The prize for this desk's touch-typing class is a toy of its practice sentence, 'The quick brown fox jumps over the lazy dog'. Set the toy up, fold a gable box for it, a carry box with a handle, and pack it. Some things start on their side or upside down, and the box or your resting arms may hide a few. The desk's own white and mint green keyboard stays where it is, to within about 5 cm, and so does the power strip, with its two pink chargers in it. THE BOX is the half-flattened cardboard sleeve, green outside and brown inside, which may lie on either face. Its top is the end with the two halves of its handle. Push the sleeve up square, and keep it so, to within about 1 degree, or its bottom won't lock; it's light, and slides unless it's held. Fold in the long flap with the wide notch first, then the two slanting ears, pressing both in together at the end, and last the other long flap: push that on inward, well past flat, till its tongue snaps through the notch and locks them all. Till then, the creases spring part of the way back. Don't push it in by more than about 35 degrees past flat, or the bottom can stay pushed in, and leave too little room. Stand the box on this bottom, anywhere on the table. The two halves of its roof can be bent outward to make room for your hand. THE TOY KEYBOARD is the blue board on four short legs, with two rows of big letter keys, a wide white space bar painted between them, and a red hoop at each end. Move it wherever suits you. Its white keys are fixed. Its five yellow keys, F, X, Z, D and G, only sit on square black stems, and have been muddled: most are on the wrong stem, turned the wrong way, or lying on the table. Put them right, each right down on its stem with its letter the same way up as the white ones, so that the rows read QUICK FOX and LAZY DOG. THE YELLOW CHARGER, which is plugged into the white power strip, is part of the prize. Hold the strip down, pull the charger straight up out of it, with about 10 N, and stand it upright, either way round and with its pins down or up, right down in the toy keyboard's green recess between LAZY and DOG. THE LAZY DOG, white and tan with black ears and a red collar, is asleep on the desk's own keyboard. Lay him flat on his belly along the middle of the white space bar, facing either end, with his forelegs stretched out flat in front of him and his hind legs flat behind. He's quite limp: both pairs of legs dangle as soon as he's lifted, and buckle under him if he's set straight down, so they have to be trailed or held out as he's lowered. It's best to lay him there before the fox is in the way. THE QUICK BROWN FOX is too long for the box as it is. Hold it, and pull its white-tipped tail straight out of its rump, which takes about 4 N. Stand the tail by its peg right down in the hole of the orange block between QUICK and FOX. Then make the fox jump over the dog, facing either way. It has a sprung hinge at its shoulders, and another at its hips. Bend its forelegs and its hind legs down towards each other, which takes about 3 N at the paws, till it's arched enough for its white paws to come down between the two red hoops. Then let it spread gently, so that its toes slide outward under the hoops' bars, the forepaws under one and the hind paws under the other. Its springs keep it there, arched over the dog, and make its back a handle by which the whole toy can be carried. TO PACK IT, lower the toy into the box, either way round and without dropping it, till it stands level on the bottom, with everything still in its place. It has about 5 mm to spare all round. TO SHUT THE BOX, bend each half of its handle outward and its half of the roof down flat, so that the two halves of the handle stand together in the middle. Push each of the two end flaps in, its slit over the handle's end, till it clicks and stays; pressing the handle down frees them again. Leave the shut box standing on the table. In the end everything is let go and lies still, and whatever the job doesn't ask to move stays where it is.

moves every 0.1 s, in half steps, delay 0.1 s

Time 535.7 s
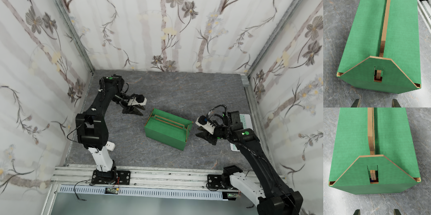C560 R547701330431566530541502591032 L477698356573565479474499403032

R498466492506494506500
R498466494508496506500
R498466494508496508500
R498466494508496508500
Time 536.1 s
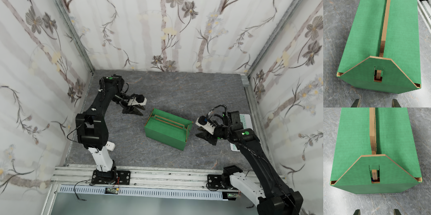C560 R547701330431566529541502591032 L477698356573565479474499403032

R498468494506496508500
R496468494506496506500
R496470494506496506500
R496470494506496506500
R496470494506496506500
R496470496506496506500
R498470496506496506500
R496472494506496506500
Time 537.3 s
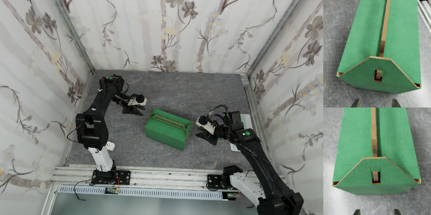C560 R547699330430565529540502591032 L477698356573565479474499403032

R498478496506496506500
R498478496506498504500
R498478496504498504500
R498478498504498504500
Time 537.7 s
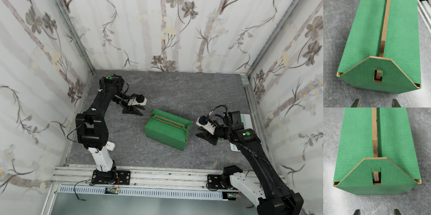C560 R547699330430565530540502592032 L477698356573565479474499403032

R498480498504498504500
R498480498504498504500
R514478492504498504528 L486496506504500496528
R526474486504498504528 L474494512510500494528
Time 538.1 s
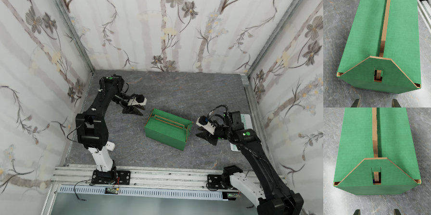C560 R547699330430565530540502592038 L477698356573565480474499403038

R532472482504496504515 L466490515512500492515
R524470478504494506500 L470490512512502492500
R516474476504492506500 L480490508510504492500
R512478476504492506500 L488490504508504492500
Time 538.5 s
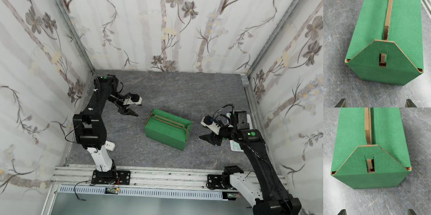C560 R552698329431565532542501591060 L471698359575565484475505403059

R512478478504492506500 L490490504506502492500
R512476482504492506500 L490488504506502492500
R512474482504492504500 L488488506506502490500
R506476482502492504500 L492488504506502490500
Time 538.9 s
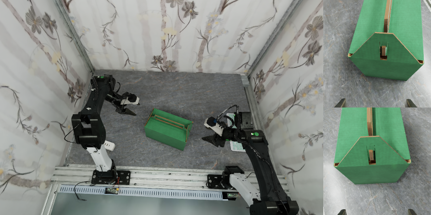C560 R555697327430564531542501591060 L468697360575565486475509404059

R500480484502494506500 L498490502502502492500
R498484488500494506500 L504492498500502492500
R496486490500496506500 L506492498500500494500
R496484492500496506500 L506492498498500494500
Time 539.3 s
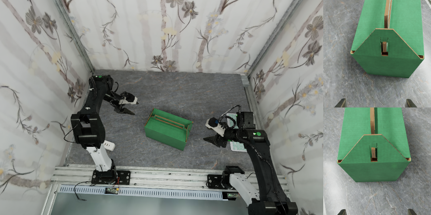C560 R556696326430565531540500591060 L467697360576564487474512404059

R496484492502496506500 L506492498498500494500
R496484494500496506500 L506492498498500494500
R496484494500498506500 L506492498498500494500
R496484494500498506500 L506492498498500494500
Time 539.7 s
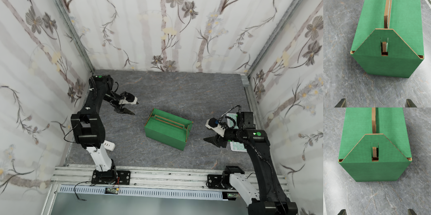C560 R556696326430565530540500592060 L467697360576564487474512404059

R496482494502498506500 L506492498498500494500
R496484494500498506500 L506494500
R496484494500498506500 L504494500
R496484494500498506500 L504496500
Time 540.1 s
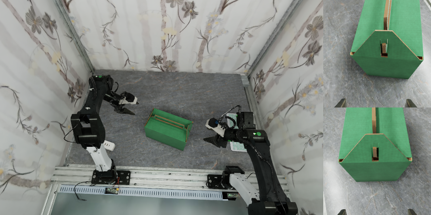C560 R556696326430565530540500592060 L467697360576563487474512404059

R496484494500498506500 L504496500
R496484494500498506500 L504496500
R496484494500498506500 L504496500
R496486496 L504496500
R498490496 L504496500
R498494498 L502496500
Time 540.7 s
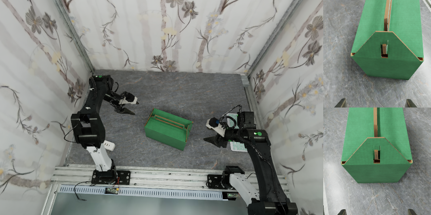C560 R556695326429563530539501592060 L467696360577563487474512404059

hold
hold
hold
hold
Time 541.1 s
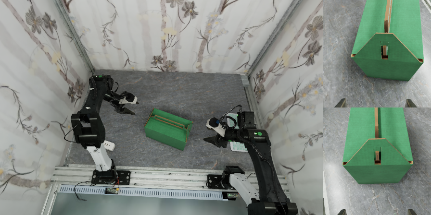C560 R556695326428563530539501592060 L468696360577562487474512404059

hold
hold
hold
hold
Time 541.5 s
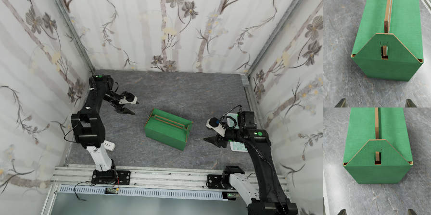C560 R556694326428563530539501592060 L468696360577562487474512404059

hold
hold
hold
hold
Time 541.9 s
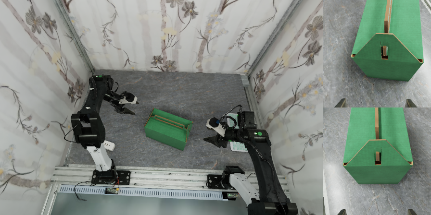C560 R556694326428563530539501592060 L468696360577562487474512404059

hold
hold
hold
hold
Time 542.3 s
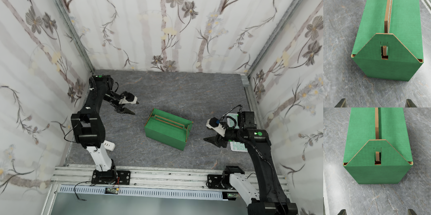C560 R556694326428563530539501592060 L468696360577562487474512404059

done
